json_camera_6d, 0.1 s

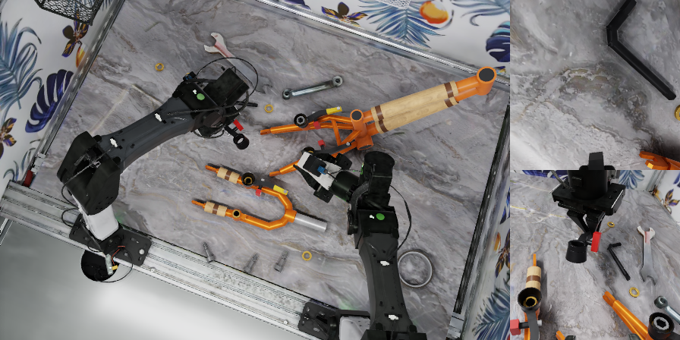R 106 -18 1014, -72 -45 52, 51 -86 -3, 33. L -85 -127 1149, 9 -2 100, 83 -56 -9, 10. Camera 1181, 0 -25 -97
{"right": {"position": [0.106, -0.018, 1.014], "rotation": [-0.459, -0.243, -0.855, 0.515, -0.857, -0.033], "gripper": 0.033}, "left": {"position": [-0.085, -0.127, 1.149], "rotation": [-0.557, -0.830, 0.036, 0.826, -0.557, -0.087], "gripper": 0.010}}

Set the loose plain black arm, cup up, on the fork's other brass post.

{"right": {"position": [0.109, -0.045, 0.987], "rotation": [-0.345, -0.034, -0.938, 0.487, -0.861, -0.148], "gripper": 0.032}, "left": {"position": [-0.059, -0.133, 1.107], "rotation": [-0.601, -0.758, 0.253, 0.723, -0.651, -0.232], "gripper": 0.000}}
